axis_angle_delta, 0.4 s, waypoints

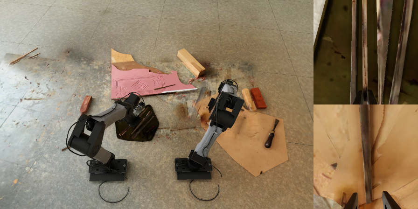R 317 -398 35, -4 2 -100, -52 -86 0, 34. L 246 104 49, 15 -11 -98, -62 -78 -1, 6. Camera -188 -6 980, 51 -3 -86, -2 -100 2

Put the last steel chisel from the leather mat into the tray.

right position: 0.9 -0.4 0.7; rotation: -0.33 -0.91 0.25 2.0; gripper: 3.4
left position: 0.2 -0.1 0.2; rotation: -0.69 0.22 -0.69 0.5; gripper: 0.0
